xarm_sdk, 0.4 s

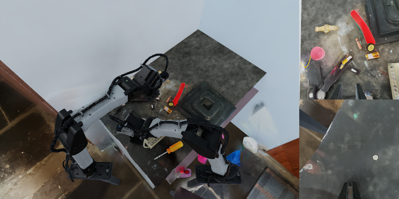R 171 109 15, 6 39 -92, 98 -18 -1, 5. L 347 3 209, 48 -35 -80, -76 -62 -18, 19. Camera -107 -3 936, 49 3 -87, 3 -100 -2
right.set_servo_cartesian([170.9, 109.1, 14.5, -179.6, -23.0, 79.6])
right.set_gripper_position(46)
left.set_servo_cartesian([347.5, 2.7, 209.4, -167.2, -34.5, -58.3])
left.set_gripper_position(167)

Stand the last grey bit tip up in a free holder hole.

right.set_servo_cartesian([140.6, 42.0, 78.5, -167.3, -18.5, 59.2])
right.set_gripper_position(0)
left.set_gripper_position(177)
